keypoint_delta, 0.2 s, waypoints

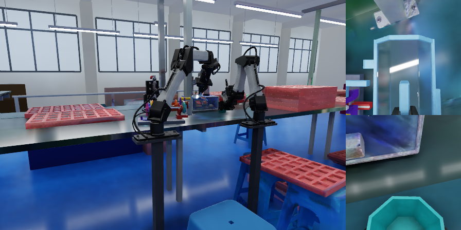R 383 260 1651, -18 50 85, 98 0 21, 56. L 174 113 1387, -18 86 47, 98 12 15, 8. Camera 288, 0 18 98, 100 0 0

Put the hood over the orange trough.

R501501500507500501496500498 L523519508507495508522498512
